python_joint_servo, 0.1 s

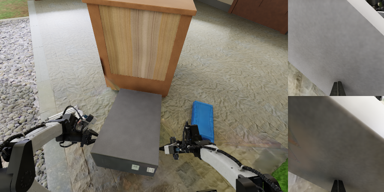R joints 6 81 34 -20 -69 -88, 225 -129 128, 4 94 -33, 93 8 36, 0. L joints 4 102 57 -52 70 52, 285 173 126, 3 -94 -34, -69 -26 67, 0. Camera 27 -6 789, 63 -7 -77, -3 -100 6
right.servo_j([0.105, 1.411, 0.596, -0.350, -1.201, -1.528])
right.gripper.move(0.000)
left.servo_j([0.072, 1.776, 0.992, -0.908, 1.224, 0.906])
left.gripper.move(0.000)

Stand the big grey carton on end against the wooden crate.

right.servo_j([0.146, 1.243, 0.635, -0.374, -1.321, -1.254])
left.servo_j([0.057, 1.650, 1.065, -1.187, 1.316, 0.813])
